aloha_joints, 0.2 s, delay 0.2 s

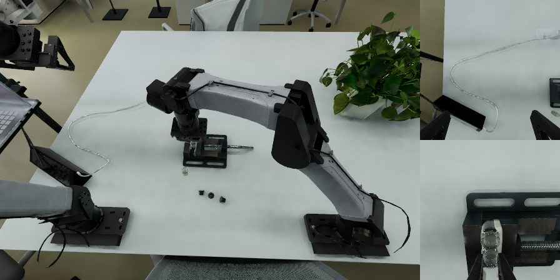R joints 62 143 134 -77 7 63, 250 82 64, 14 0 -99, -3 -100 0, 18. L joints 12 77 98 -83 6 11, 280 395 318, 48 1 -87, 0 -100 -1, 95. Camera -83 5 563, 56 3 -83, 3 -100 -1
[0.215, 1.339, 1.715, -1.447, 0.096, 0.199, 1.00, 1.086, 2.499, 2.334, -1.344, 0.124, 1.107, 0.19]

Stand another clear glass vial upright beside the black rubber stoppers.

[0.215, 1.339, 1.715, -1.447, 0.096, 0.199, 1.00, 1.086, 2.517, 2.394, -1.416, 0.121, 1.108, 0.06]
